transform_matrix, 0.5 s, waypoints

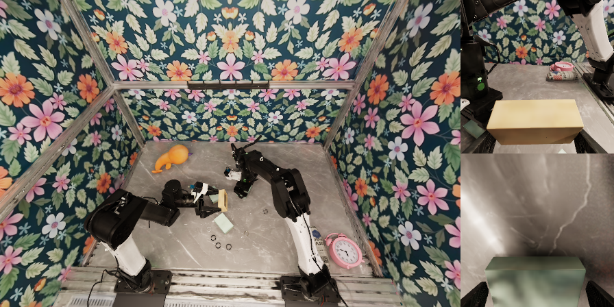R 402 -78 23, 2 6 -100, 90 -43 -1, 92. L 264 35 154, 4 -100 -5, -100 -5 2, 76. Camera -103 -46 853, 67 5 -74, 4 -100 -3
right matrix: 0.432 0.901 0.020 0.402 0.899 -0.433 0.061 -0.078 0.064 -0.008 -0.998 0.023; gripper: 0.092
left matrix: 0.027 -0.999 0.044 0.264 -0.050 -0.046 -0.998 0.035 0.998 0.025 -0.052 0.154; gripper: 0.076

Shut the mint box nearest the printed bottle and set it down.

right matrix: 0.435 0.900 0.018 0.400 0.898 -0.435 0.060 -0.078 0.062 -0.010 -0.998 0.017
left matrix: 0.028 -0.999 0.044 0.264 -0.051 -0.046 -0.998 0.035 0.998 0.026 -0.052 0.154; gripper: 0.074
